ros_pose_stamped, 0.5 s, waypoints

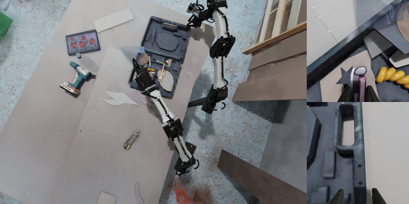R 399 -659 58, 64 16 -75, 15 -99 -8, 37. L 545 -150 42, 56 -34 -75, -51 -86 1, 21. Camera 337 56 938, 4 -8 -100, -90 -45 0
right_pose: {position: {x: 0.3986, y: -0.6590, z: 0.0583}, orientation: {x: -0.934, y: -0.055, z: -0.348, w: 0.064}}
right_gripper: {position: 0.0366}
left_pose: {position: {x: 0.5451, y: -0.1502, z: 0.0424}, orientation: {x: 0.903, y: -0.248, z: 0.338, w: 0.096}}
left_gripper: {position: 0.0213}

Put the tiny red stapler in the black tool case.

right_pose: {position: {x: 0.3989, y: -0.6587, z: 0.0589}, orientation: {x: -0.933, y: -0.058, z: -0.349, w: 0.063}}
right_gripper: {position: 0.0360}
left_pose: {position: {x: 0.5453, y: -0.1495, z: 0.0331}, orientation: {x: 0.903, y: -0.239, z: 0.344, w: 0.094}}
left_gripper: {position: 0.0000}
